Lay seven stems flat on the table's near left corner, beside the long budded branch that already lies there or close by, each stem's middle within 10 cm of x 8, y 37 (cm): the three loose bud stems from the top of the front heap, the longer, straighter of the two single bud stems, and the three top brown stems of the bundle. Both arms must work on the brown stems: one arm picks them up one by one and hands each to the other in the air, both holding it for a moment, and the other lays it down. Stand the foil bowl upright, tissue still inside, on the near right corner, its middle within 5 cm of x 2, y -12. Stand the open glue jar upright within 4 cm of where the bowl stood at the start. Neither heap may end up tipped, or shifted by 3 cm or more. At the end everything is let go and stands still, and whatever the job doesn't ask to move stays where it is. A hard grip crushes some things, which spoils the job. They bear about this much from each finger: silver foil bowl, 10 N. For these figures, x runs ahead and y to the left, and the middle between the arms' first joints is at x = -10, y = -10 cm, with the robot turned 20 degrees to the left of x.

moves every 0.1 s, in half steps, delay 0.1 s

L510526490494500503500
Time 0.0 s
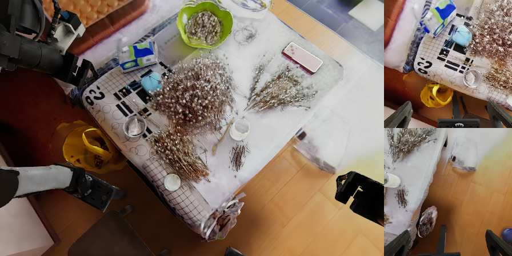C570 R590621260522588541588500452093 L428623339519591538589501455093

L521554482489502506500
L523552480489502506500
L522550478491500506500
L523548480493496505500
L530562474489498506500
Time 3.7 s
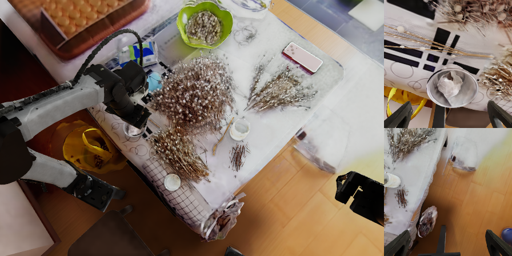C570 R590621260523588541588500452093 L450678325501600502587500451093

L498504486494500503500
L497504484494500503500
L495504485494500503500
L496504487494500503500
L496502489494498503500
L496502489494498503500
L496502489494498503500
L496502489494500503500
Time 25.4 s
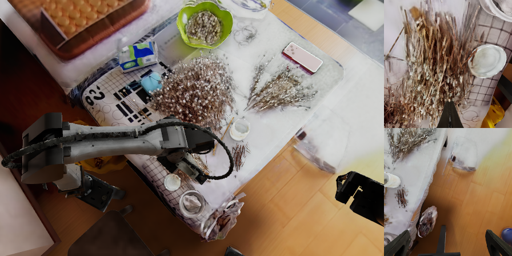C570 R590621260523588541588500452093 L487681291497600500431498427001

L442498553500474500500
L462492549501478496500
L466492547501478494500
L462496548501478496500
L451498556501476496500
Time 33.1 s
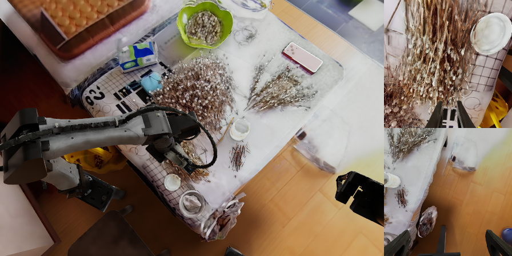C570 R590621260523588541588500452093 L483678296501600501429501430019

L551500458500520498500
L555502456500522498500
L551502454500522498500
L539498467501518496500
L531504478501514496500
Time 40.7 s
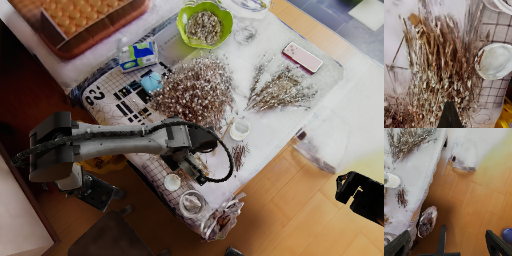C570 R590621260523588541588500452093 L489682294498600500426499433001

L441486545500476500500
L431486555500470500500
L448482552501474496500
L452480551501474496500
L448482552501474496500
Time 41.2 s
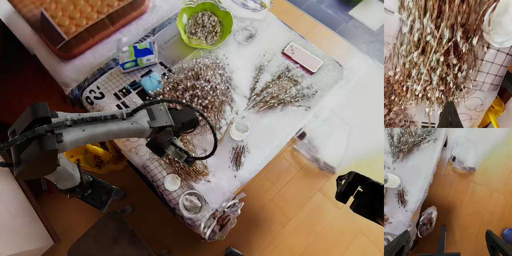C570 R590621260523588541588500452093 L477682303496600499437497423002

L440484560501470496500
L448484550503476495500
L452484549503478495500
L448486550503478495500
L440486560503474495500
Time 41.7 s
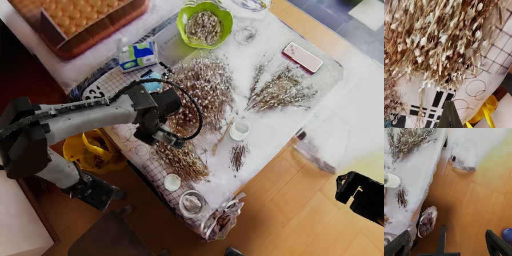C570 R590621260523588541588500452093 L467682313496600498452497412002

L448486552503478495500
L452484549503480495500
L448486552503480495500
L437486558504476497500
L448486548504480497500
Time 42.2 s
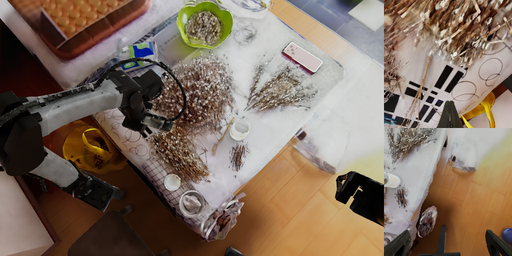C570 R590621260523588541588500452093 L455682324497600498469497405002

L449486546504480497500
L448488550504480497500
L438488562504476497500
L451488554504480497500
L460506550504478497500
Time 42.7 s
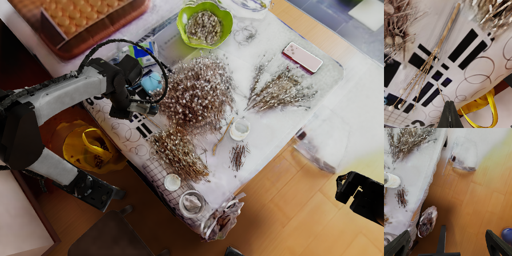C570 R590621260523588541588500452093 L444682333498600498485497401002

L467522544502476498500
L467530543502474500500
L472526536502476500500
L484526521502484500500
L492528512502490500500
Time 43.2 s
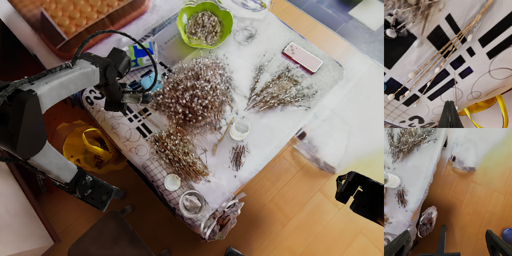C570 R590621260523588541588500452093 L438686340499600499499499400002

L493530505500492500500
L493528505500492500500
L493524507500492500500
L493520507502492500500
L493520505500492500500
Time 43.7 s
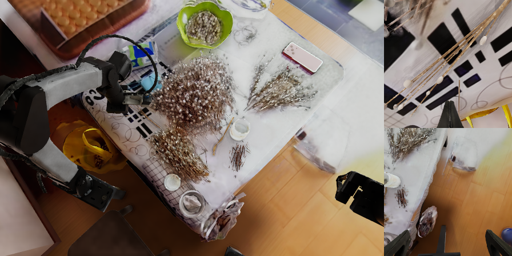C570 R590621260523588541588500452093 L438691341499600499501499400002

L493520505500492500500
L493516505500494500500
L492512503
L492506501
L492504501
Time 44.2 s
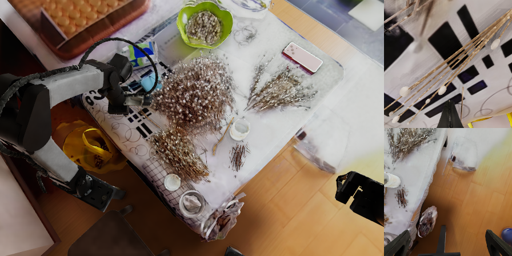C570 R590621260523588541588500452093 L438694341499600499502499400002

L492502501
L492502501
L492502499
L492502499
L492502499
L492502499
L492502499
L494502499
L498502498
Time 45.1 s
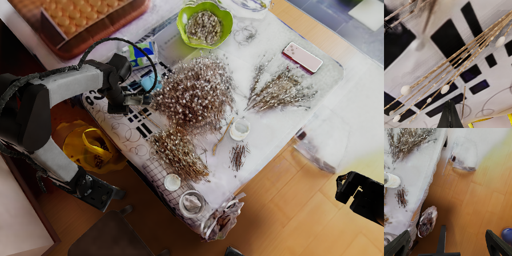C570 R590621260523588541588500452093 L437694342499600500503500400002

hold
hold
hold
hold
L500500498498500500519
L500500498498500500518
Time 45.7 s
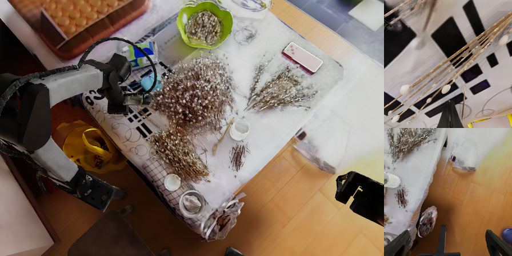C570 R590621260523588541588500452093 L437694341499600499504499400008

L500500498500500500511
hold
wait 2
L500468500500506500500
L500438500500512500500
L511412494502528498500
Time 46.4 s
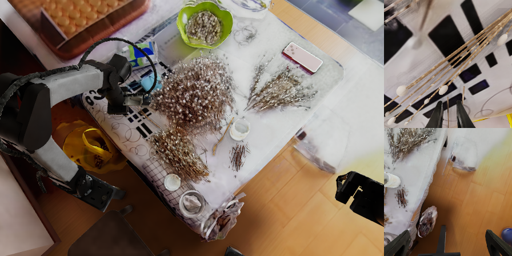C570 R590621260523588541588500452093 L436693340498600497503497400019

L521394490506540497500
L539404469506550497500
L554424450502556498500
L543452456500542498500
L545468455500538498500
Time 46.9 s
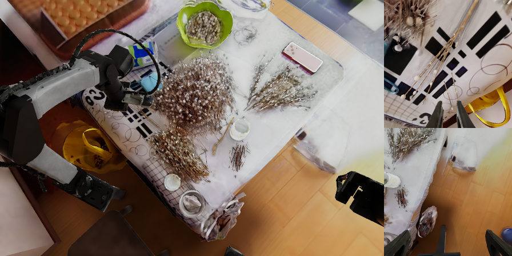C570 R590621260523588541588500452093 L443680336499600499478499402019

L555474454502536498500
L561476453503536495500
L567478445505538495500
L565480444503538495500
L559484447503534495500
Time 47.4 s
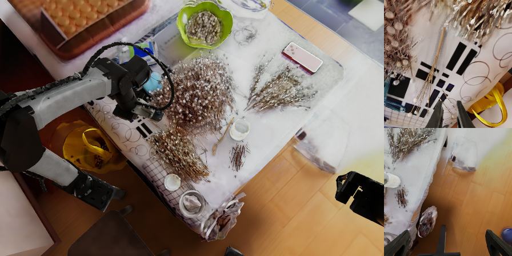C570 R590621260523588541588500452093 L454679328499600500458499409019

L563484446503536495500
L565484446503536495500
L562484450503534495500
L566484449503536493500
L571484453503536493500
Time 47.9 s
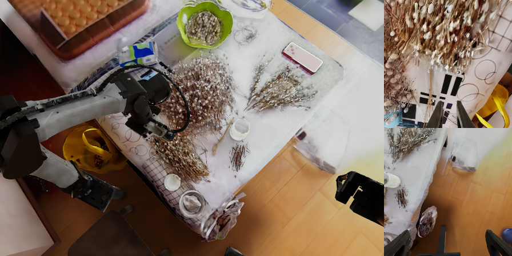C570 R590621260523588541588500452093 L465678317499600500440499420019

L569486455503534493500
L573490452503534495500
L574494450501534496500
L575492452503534495500
L571498457503534495500
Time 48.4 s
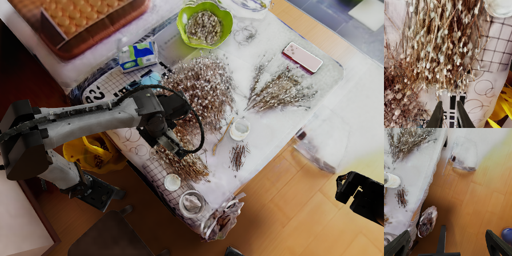C570 R590621260523588541588500452093 L479678306501600501423501436019

L563502464503532495500
L556504474503528495500
L549502479503526493500
L540498487503520493500
L533500494503516493500
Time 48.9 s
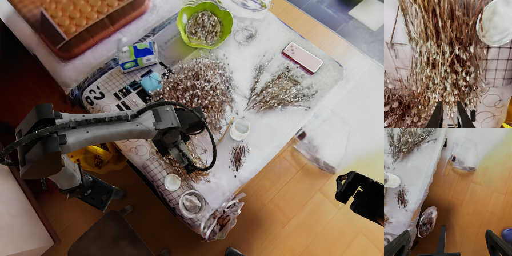C570 R590621260523588541588500452093 L486680300500600501415501447019

L532504498503514493500
L530508499501514494500
L530508497501514494500
L530508497503514493500
L530508497503514493500
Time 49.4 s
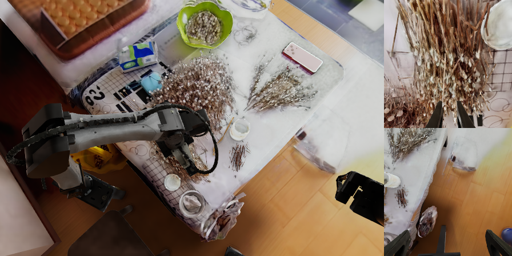C570 R590621260523588541588500452093 L489683300501600501412501452019

L528506495501512494500
L522502496501510496500
L520498496501508496500
L518494497501508496500
L518494497501508496500
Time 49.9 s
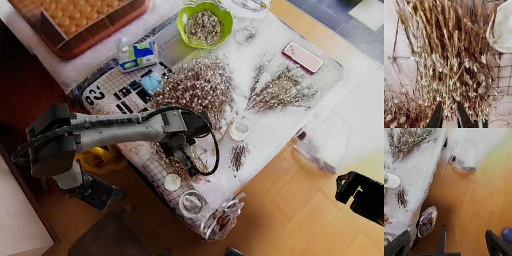C570 R590621260523588541588500452093 L490685300501600501411502454019

L517494495501506496500
L517494495501506496500
L518494497501506496500
L518494497501506496500
L518494497501506496500
L518492497501506496500
L518492497501506496500
L516494497501506496500
L511496496501504496500
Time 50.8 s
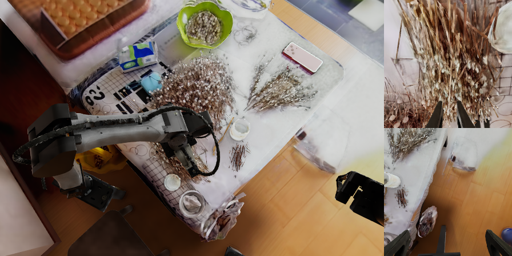C570 R590621260523588541588500452093 L491684300502600501411502455019

L509496496
L509496496
L508496497
L508496497
L506496497
L508496497
L508496497
L506496497
L508496497
L508496497
L508496497
L508496497
L508502497500504500500
L508506497
L506510497498504502500
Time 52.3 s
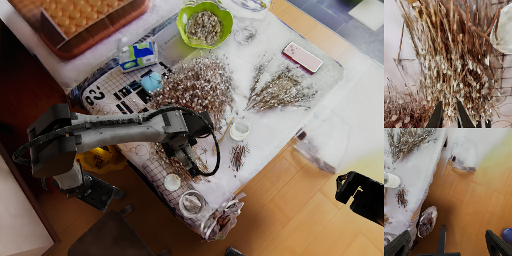C570 R590621260523588541588500452093 L491685300502600501411502455019

L506512499499504504500
L506514497
L504512497499502504500
L502512498
L500514498499502504500
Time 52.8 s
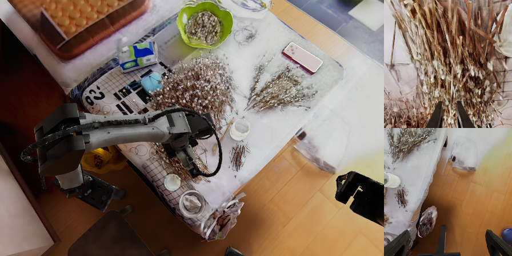C570 R590621260523588541588500452093 L491687300499600500410500455019

L500514498499502504500
L499518496497502507500
L500500500500500500500
L500500500
hold
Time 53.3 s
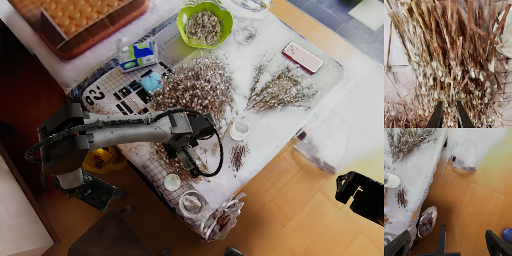C570 R590621260523588541588500452093 L491688300498600500410498455019

hold
L500500500500500500495
L500500500500500500495
L500500500500500500494
L500500500500500500495
L500500500500500500495
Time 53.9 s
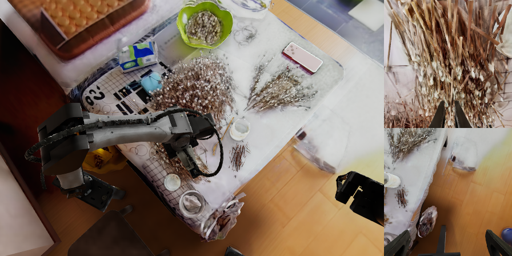C570 R590621260523588541588500452093 L491688300498600500410498455011

L500500500500500500495
L500500500500500500495
hold
hold
hold
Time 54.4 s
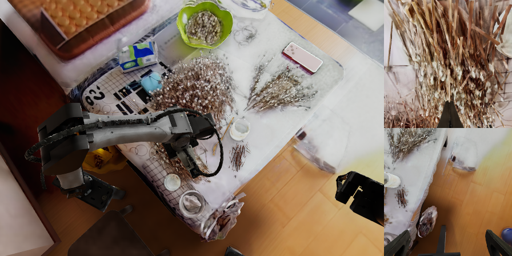C570 R590621260523588541588500452093 L491688300498600500410498455002

hold
L494478503500494500500
L489454506500488500500
L465448522500476500500
L443446535500468498500
L432452543502466498500
L421468545500464500500
L418482541498466502500
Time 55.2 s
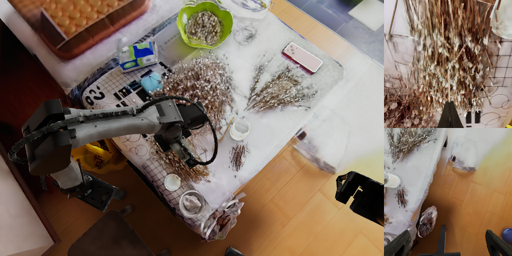C570 R590621260523588541588500452093 L484682306499600500419500442001

L414488544498466502500
L415488546500466500500
L419484545500466498500
L423486546502466498500
L425486548502466498500
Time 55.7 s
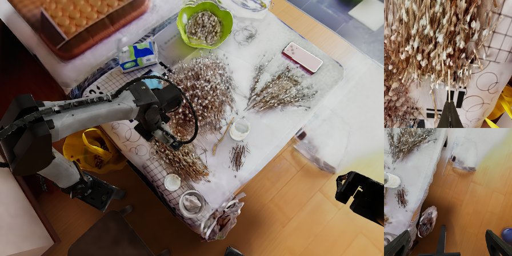C570 R590621260523588541588500452093 L467682316497600499434497425001

L423488546502466498500
L425488546502466498500
L423488546502468498500
L425490546504470497500
L425490544502470498500
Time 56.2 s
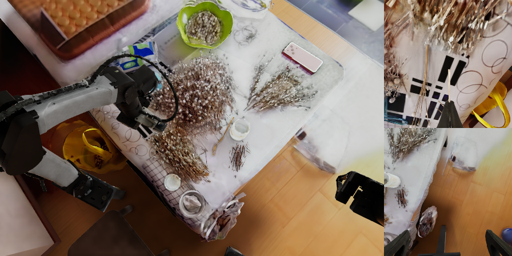C570 R590621260523588541588500452093 L453681325497600498453497412001

L425490544504470497500
L425488546504472497500
L425490546504472497500
L425492546504472497500
L428494550504472497500
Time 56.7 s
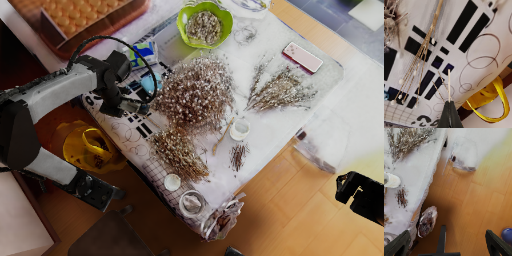C570 R590621260523588541588500452093 L435682336498600497477497403001

L434498551504472497500
L445514546504470497500
L458528538502472498500
L469534530502472498500
L481526520502478498500
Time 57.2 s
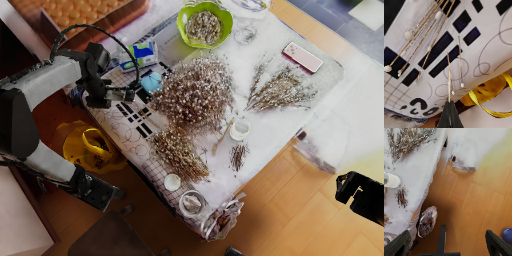C570 R590621260523588541588500452093 L424685343499600498496498400001

L490528512502484498500
L497528505502490498500
L496532501500492498500
L496528501500494498500
L496524503500494498500
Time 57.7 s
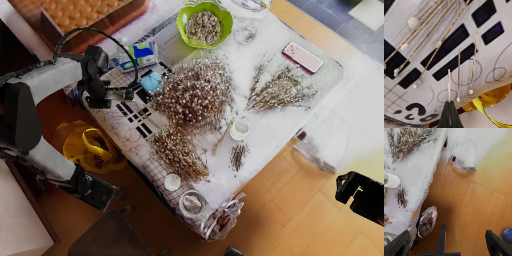C570 R590621260523588541588500452093 L423690344499600498501498400001

L496522503500494498500
L496524501500494498500
L496524499500494498500
L496518499
L496510501
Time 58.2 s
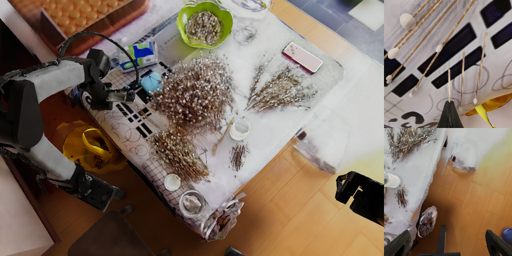C570 R590621260523588541588500452093 L423693345499600499502499400001

L498506500
L498504498
L497504496
L497504496
L497504496
L497504496
L497504496
L497504496
L497504496
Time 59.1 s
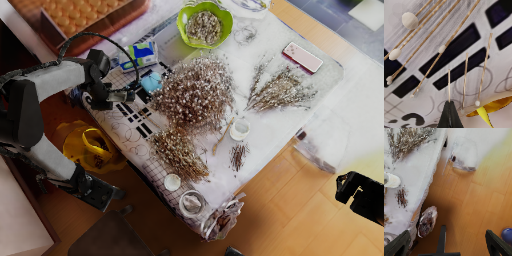C570 R590621260523588541588500452093 L423693345499600500503500400001

L497504496
L499504496
hold
hold
hold
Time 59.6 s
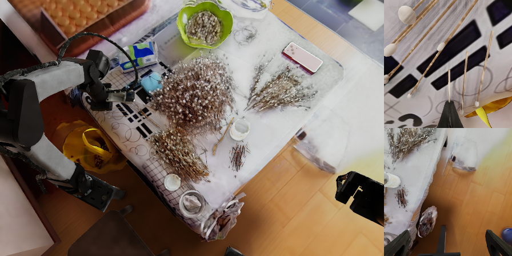C570 R590621260523588541588500452093 L422694345500600499504499400001

hold
L502500500498500500519
L502500500500500500519
L500498500500500500512
hold
hold
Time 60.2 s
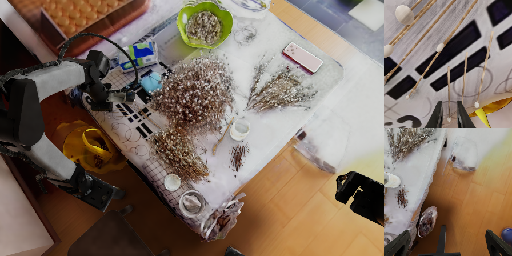C570 R590621260523588541588500452093 L422694345500600498504498400019

hold
L502468500500508500500
L504438499502516500500
L516418485504532499500
L530406474506546497500
L546424449506552497500
L561448434502552498500
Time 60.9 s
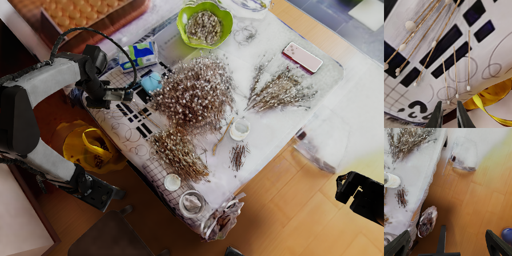C570 R590621260523588541588500452093 L424686343500600500492500400019

L559470432500546500500
L556484427498542500500
L554488429500540500500
L553488432502538498500
L557486433504540497500
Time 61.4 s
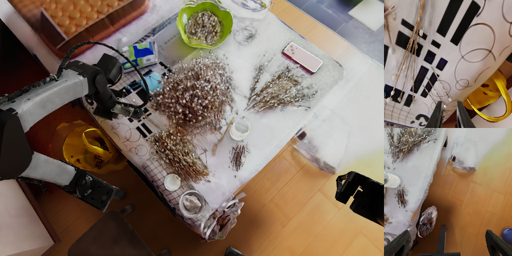C570 R590621260523588541588500452093 L437682329501600500462500407019

L557488433504540497500
L555488435504538497500
L555490435504536497500
L558488437506536497500
L556490439506534497500
